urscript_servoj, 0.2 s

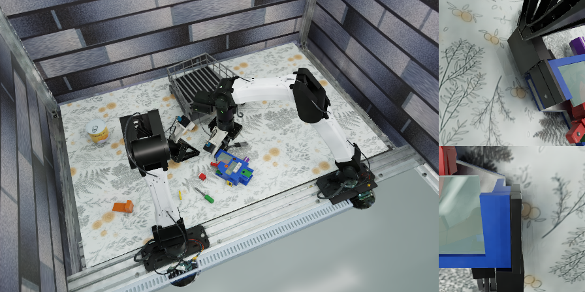R joints 50 129 108 -70 1 -74, 280 24 47, -1 -1 -100, 83 55 -2, 13. L joints -5 108 57 -42 57 63, 281 139 43, -10 -83 -55, -89 -18 43, 17. Camera -344 303 955, 55 -22 -81, -38 -92 0
servoj([0.8673, 2.2446, 1.8904, -1.2279, 0.0129, -1.2967]) # right
rq_move(220) # right
servoj([-0.0906, 1.8895, 0.9976, -0.7301, 0.9946, 1.0913]) # left
rq_move(208) # left

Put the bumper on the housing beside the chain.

servoj([0.8837, 2.2387, 1.9017, -1.2173, 0.0132, -1.2642]) # right
rq_move(255) # right
